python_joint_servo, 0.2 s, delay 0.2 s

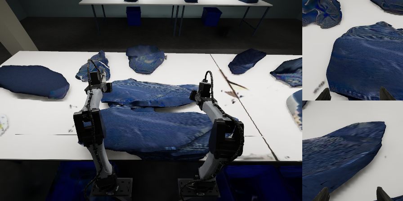R joints -5 102 77 -10 6 12, 516 -290 199, 80 -17 -58, -28 -96 -10, 62. L joints 13 116 101 -24 7 5, 565 345 217, 79 7 -61, 8 -100 0, 63. Camera -118 34 850, 66 -1 -75, 1 -100 1
right.servo_j([-0.085, 1.784, 1.342, -0.181, 0.103, 0.202])
right.gripper.move(0.062)
left.servo_j([0.232, 2.021, 1.768, -0.411, 0.120, 0.095])
left.gripper.move(0.063)

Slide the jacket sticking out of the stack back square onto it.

right.servo_j([-0.073, 1.830, 1.365, -0.089, 0.129, 0.231])
left.servo_j([0.238, 2.083, 1.834, -0.351, 0.115, 0.077])
left.gripper.move(0.058)
